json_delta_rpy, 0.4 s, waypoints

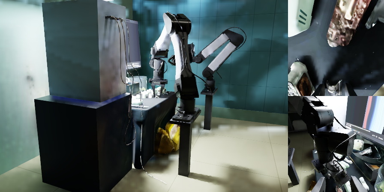R 208 -131 196, 34 94 -1, 94 -34 -2, 36. L 230 51 14, 4 2 -100, -95 -31 -5, 29. Camera -209 1203 270, 40 -89 -21, -91 -41 0

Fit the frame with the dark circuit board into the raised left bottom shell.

{"right": {"position": {"x": 0.0, "y": 0.0, "z": 0.1}}, "left": {"position": {"x": -1.6, "y": 11.2, "z": 36.7}, "rotation": {"roll": -3.7, "pitch": -1.9, "yaw": 1.7}, "grip": 0.31}}
